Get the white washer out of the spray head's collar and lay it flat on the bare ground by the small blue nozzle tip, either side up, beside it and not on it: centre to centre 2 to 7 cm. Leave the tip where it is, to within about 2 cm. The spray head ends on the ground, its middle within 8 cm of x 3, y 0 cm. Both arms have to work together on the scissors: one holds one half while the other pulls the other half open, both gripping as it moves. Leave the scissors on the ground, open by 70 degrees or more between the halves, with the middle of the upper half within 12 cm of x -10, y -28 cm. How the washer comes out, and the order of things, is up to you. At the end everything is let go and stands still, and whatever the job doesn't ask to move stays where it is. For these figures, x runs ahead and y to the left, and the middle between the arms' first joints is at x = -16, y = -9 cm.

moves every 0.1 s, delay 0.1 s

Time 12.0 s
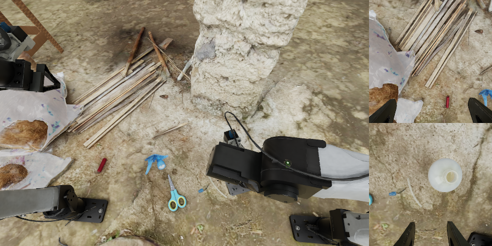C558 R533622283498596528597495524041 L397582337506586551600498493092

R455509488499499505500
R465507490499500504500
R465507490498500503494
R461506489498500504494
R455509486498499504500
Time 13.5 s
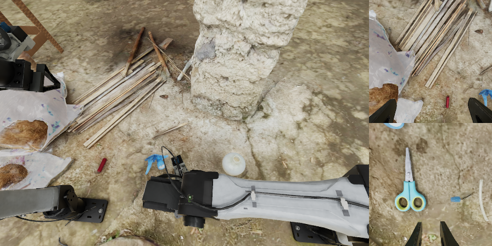C558 R499639272491598520594502534025 L397582337506586551600498493092

R500520497499500498500
R500517497
R499516497
R500515497
R500516497
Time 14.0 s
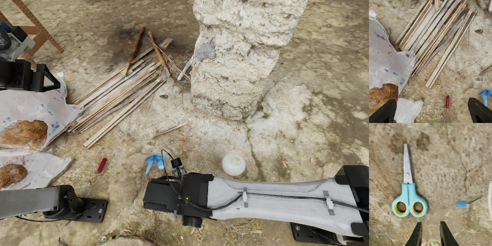C558 R499643271491598519594502534025 L397582337506586551600498493092

R500514497
R500511497
R501508497
R501507498
R501507498
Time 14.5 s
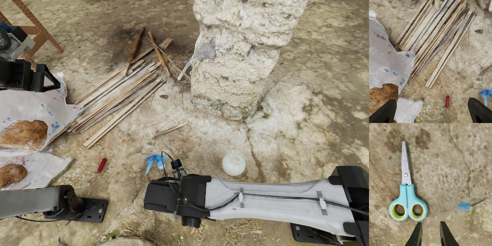C558 R498646271492598519594501534025 L397582337506586551600498493092

R500507498
R500506498
R500506498
R500506498
R500506498
R500506498
R500506498
R501505499
R501503499
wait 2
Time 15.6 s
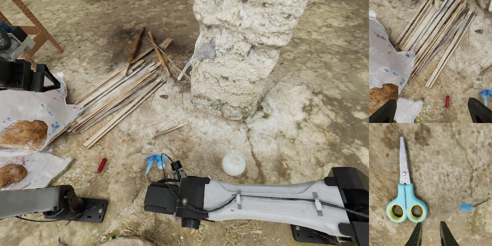C558 R499647271493598519594501534025 L397582337506586551600498493092

hold
hold
R497503501
R494505502
R495510502
R494510502
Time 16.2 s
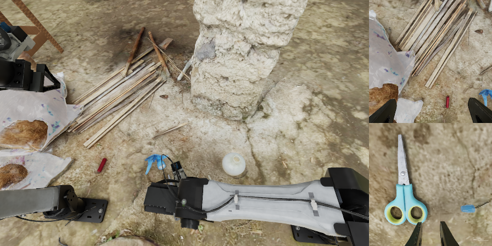C558 R498649270493598519594500534025 L397582337506586551600498493092

R495507502
R498505502
R500506502
R501508501
R501510501
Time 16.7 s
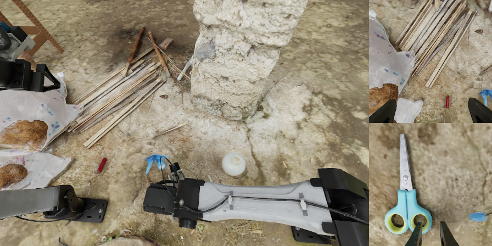C558 R497652271492598519594501534025 L397582337506586551600498493092

R502510501
R501507501
R502505501
R502505501
R502505501
R502505502
R502505501
R502505501
R502505501
R502505501
R502505501
R502505502
R502505502
R502505501
R502505501
R501504501
R501503501
R501503501500501499476
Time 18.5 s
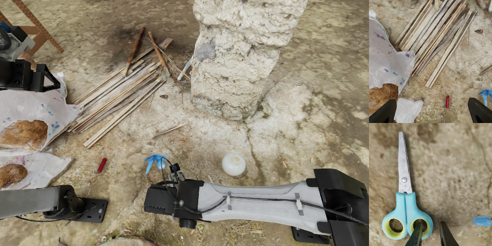C558 R497654271492598519594501534024 L397582337506586551600498493092

R501503501500501499476
R502503501500501498492
R502503501500500498492
R502503501500500498492
R502503501 L510507495498498500500
R502503501 L520514490495496499500
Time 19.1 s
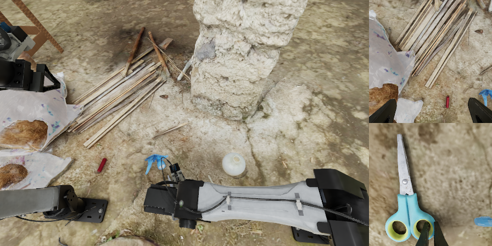C558 R496654271491598519594502533008 L397582337506586551600498493092

R502501501 L528520485494494499492
R502499501 L529518482495490499492
R500497501 L528516482496488499500
R499494501 L527517483496487499495
R498491501 L526518483495486499495
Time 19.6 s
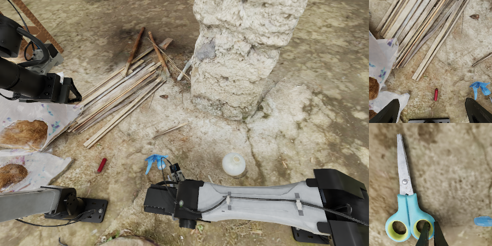C558 R497654271492598519594502533008 L412592331506591541600496494084

R495488501 L526519484495486499500
R496478501 L526518484495485499495
R496469501 L527520484495485499495
R495461501501500505492 L527521484495485499500
R504458500501502507492 L527523485494486499495
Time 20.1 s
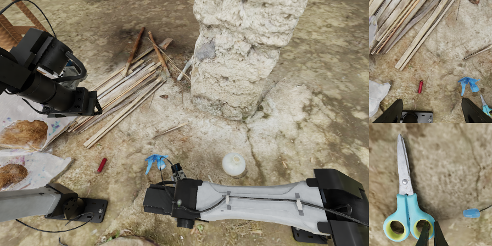C558 R500652270498598518594496533008 L425600324503595532600495504076

R516455498501503508492 L527524487493486499495
R528453496501504508492 L528523487494486499500
R522461497501503507492 L518516492496489499500
R524468496501503505492 L519516491496489499494
R530472495501504504492 L523518490495489499494
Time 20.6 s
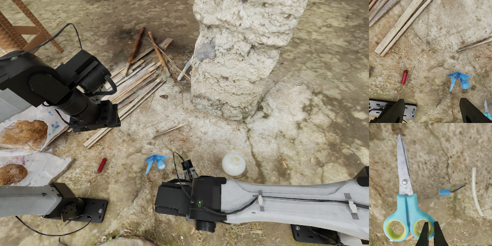C558 R507643269496598518595499530008 L437609317501597524599495515070

R538470494501504503492 L529523486493490500500
R526470497501503505492 L520518489495491500500
R525470497502503506492 L521518488495491499495
R531473497501504505492 L525518487494490498495
R538472496501504504492 L531523484492490498500
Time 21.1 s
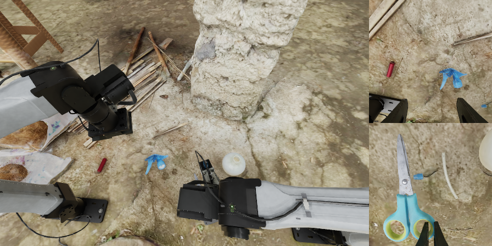C558 R521637267497598518596498527008 L447616313500598518597496523062

R526474498502504505492 L522519487493492499500
R526474497502504505492 L522518486493492499495
R532476496502504503492 L525519486493491498495
R540474496502504503492 L531523483492491498500
R526477499502503505492 L522517487494492499500
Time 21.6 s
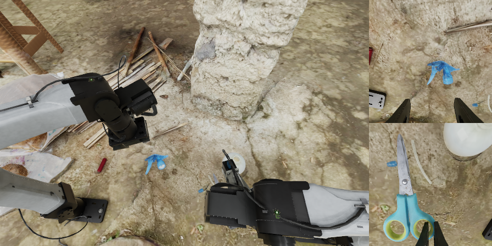C558 R535631264498598518597498522008 L458624308500600509595497530057

R526478499502503505492 L522518486493492499495
R531480498502504503492 L526520486493491498495
R536479497502504503492 L529523484492492499500
R524480499502503505492 L521517486493493499500
R515485500502502504492 L514516491495493499500
